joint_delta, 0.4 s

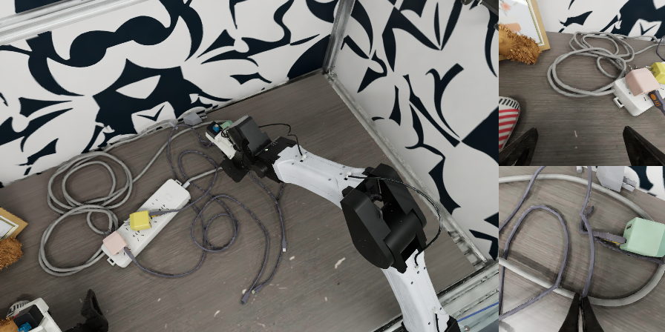R joints 15 133 101 -20 -5 -8, 568 -138 29, 56 24 -79, 42 -91 2, 4. L joints 4 91 21 45 9 -3, 386 307 64, 90 -9 -42, -6 -99 10, 95. Camera 164 -9 776, 43 -20 -88, -45 -89 -1

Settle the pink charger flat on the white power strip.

R512491488528483501496 L500500500500500500501
